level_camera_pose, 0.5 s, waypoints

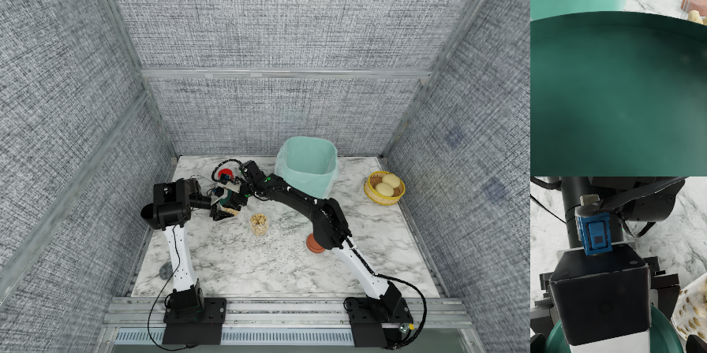R -157 760 520, -78 61 12, 13 -2 99, 89. L -155 838 521, 93 36 5, 5 1 -100, 84. Camera 876, 0 77 64, 100 0 0
R461690380422561512513498599089 L461710380593536505505501400084

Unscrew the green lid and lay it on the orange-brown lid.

R462688379423563509513501599060 L461706379595532504504499400063
